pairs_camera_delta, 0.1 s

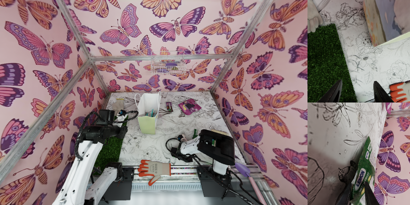R 316 298 753, 64 -24 73, 30 -80 -52, 19. L -193 169 624, 17 21 96, 94 25 -22, 49. Camera 797, -1 -63 -77

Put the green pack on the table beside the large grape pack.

R: position x=+4 y=-3 z=-4 rotation rx=+0.0 ry=+0.8 rz=-0.7 grip=-6 | L: position x=+0 y=+0 z=+0 rotation rx=+0.1 ry=+0.0 rz=+0.0 grip=+1
